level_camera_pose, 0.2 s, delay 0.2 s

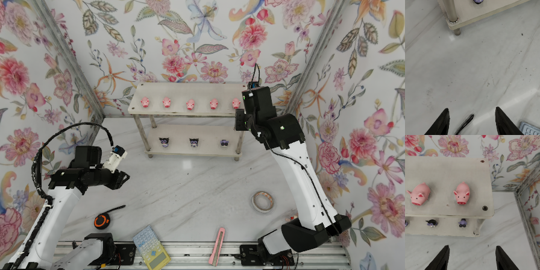R 155 476 484, 2 59 81, 100 -2 -1, 53. L -323 699 375, 25 83 50, 90 -1 -43, 55. Camera 876, 0 77 64, 100 0 0
R539619371502559581600498499053 L419675344525583550590499457055

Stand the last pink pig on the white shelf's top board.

done
